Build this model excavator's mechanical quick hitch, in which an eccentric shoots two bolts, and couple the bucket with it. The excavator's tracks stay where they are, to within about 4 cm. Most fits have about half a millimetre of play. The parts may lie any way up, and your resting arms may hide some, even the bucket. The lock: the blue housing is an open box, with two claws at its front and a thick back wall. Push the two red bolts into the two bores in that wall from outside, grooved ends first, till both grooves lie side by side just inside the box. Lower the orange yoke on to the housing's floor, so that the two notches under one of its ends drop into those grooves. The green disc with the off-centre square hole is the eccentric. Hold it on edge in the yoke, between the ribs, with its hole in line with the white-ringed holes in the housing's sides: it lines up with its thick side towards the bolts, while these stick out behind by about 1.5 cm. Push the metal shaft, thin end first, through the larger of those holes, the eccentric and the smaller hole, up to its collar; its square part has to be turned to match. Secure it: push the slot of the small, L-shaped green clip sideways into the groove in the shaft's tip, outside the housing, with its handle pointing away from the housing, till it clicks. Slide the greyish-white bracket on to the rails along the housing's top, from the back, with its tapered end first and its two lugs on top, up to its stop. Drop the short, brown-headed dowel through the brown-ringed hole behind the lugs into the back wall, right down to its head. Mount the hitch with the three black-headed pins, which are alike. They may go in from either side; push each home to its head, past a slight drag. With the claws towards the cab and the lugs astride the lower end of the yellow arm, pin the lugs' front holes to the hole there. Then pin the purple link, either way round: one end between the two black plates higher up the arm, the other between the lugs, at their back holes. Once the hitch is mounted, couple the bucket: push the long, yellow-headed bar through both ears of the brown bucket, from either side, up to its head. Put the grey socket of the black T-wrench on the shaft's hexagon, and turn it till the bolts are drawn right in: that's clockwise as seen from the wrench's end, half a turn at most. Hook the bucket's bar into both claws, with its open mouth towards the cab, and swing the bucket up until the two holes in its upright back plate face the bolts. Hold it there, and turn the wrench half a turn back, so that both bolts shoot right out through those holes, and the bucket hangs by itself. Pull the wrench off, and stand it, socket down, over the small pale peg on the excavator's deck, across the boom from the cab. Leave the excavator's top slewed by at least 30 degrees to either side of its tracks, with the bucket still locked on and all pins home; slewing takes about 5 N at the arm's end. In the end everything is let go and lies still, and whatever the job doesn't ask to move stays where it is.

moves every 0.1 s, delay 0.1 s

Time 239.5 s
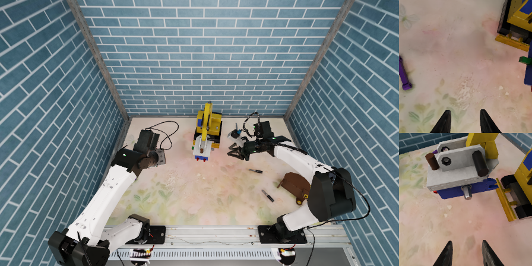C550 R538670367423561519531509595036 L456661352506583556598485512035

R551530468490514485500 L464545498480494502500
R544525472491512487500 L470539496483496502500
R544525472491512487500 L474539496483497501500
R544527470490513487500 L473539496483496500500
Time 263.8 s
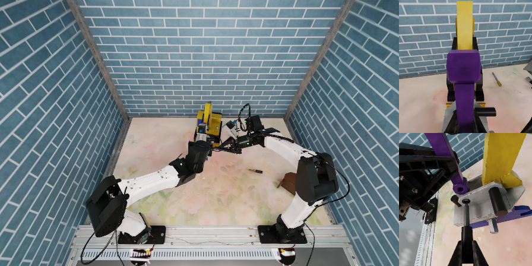C550 R525663366408538493514551585013 L507649375517521596598499483014

L500508498498501503490
L501503498
hold
hold
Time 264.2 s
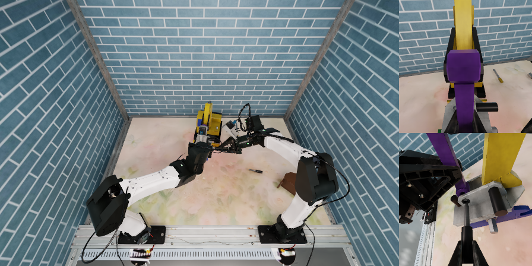C550 R525663366408538493514551585013 L507652375517523596598501482014

hold
L499503499496501501490
L498506499493500502490
L498506500493500502490
L499504501491500502490
L499505501489500502490
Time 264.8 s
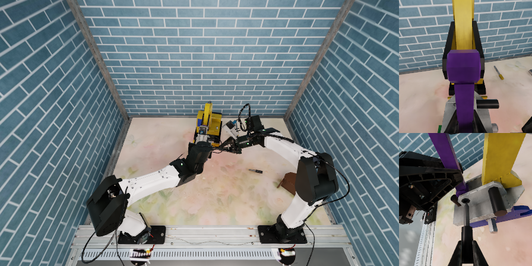C550 R525663366408538493514551585013 L507653374516527595598502483014

L500505503489501502490
L502505504490501501490
L502506505493501500490
L502507505495501500490
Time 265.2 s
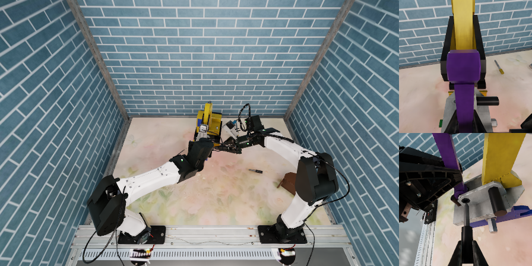C550 R525663366408538493514551585013 L506653374515535592598502483014

L502507505497501499490
L502506504
L502504504
L502503504
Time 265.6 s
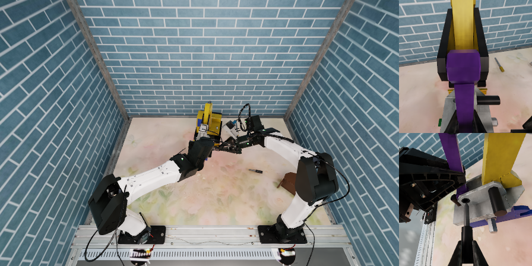C550 R525663366408538493514551585013 L507654375515537592598502482014

L502503503
L502503503
L502503503
L502502503
L502499502
L501497501
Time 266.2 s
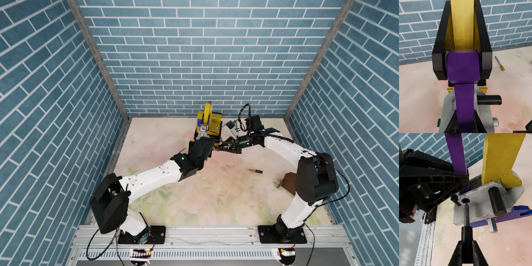C550 R525663366408538493514551585013 L507656375516539591598502482014

L501496501
L501495501
L501495501
L501496500
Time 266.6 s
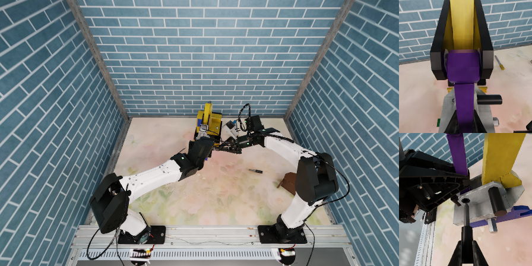C550 R525663366408538493514551585013 L507656375516539591598502482014

L501496501
L501496501
R499500500 L500496501501500499490
R498499500 L501497501500501499490
R497499501 L501498501
R496499501 L501499500499501500490
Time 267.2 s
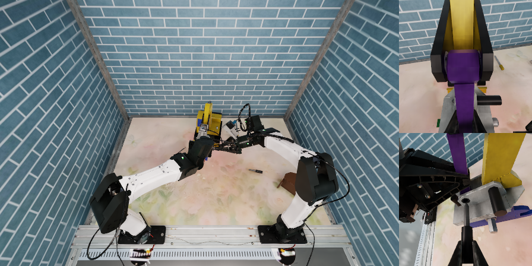C550 R525663366408538493515551585013 L507656376516539590598502482014

R494499501
R493499502
R493499502
R493500503
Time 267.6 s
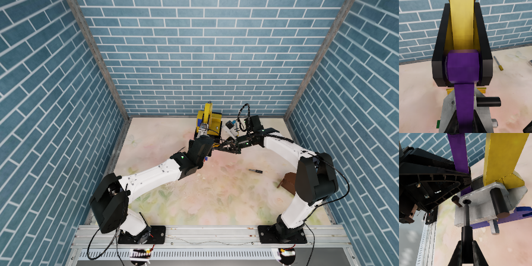C550 R524662366408538492514552584013 L507655376517539590598501481014

R494500504
R495501504
R496501503
R496502503
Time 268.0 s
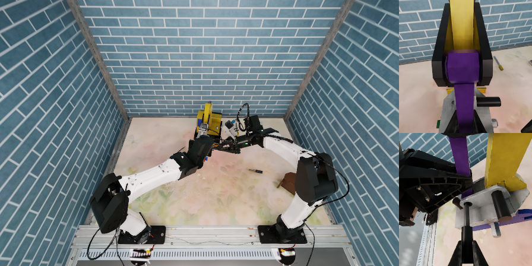C550 R523662366408537492514552584013 L507655376517540590598501481014

R496502503
R497502503
R497502502
R498502502
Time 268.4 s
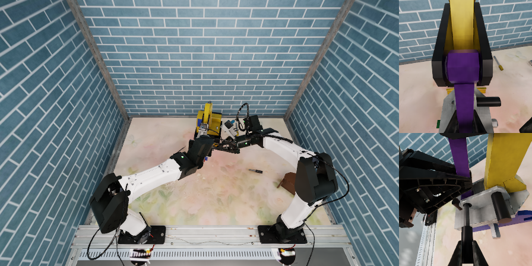C550 R523662366408538493514551585013 L507655376517540590598501481014

R498502502
R499501501
hold
hold
